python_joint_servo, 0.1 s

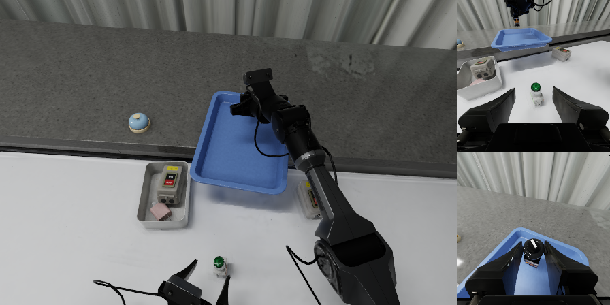R joints 20 140 -140 -1 28 1, 647 -79 207, 86 28 -42, 30 -95 -2, 33. L joints -77 94 -30 -73 -50 29, 225 8 100, 84 -36 -42, -40 -91 -3, 70. Camera 119 -33 689, 58 1 -82, 2 -100 0
right.servo_j([0.353, 2.448, -2.448, -0.014, 0.493, 0.017])
right.gripper.move(0.033)
left.servo_j([-1.340, 1.645, -0.530, -1.276, -0.876, 0.510])
left.gripper.move(0.070)

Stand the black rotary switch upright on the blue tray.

right.servo_j([0.356, 2.410, -2.431, -0.030, 0.487, 0.044])
right.gripper.move(0.026)
left.gripper.move(0.071)
